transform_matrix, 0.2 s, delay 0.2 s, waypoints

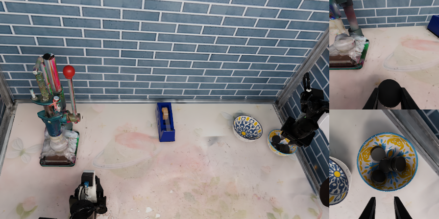R 475 -441 111, 20 -10 -98, -68 -73 -6, 29. L 372 257 58, 95 -8 -30, -9 -100 0, 33. Camera 3 194 888, 61 -19 -77, -12 -98 14
right matrix: 0.708 -0.679 0.195 0.475 -0.676 -0.731 -0.095 -0.441 0.208 -0.065 -0.976 0.111; gripper: 0.029
left matrix: 0.299 -0.089 0.950 0.372 -0.028 -0.996 -0.084 0.257 0.954 -0.001 -0.300 0.058; gripper: 0.033

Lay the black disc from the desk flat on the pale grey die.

right matrix: 0.952 -0.166 0.258 0.491 -0.172 -0.985 0.002 -0.463 0.254 -0.047 -0.966 0.105; gripper: 0.043
left matrix: 0.222 -0.034 0.974 0.406 -0.011 -0.999 -0.033 0.356 0.975 -0.003 -0.222 0.073; gripper: 0.020
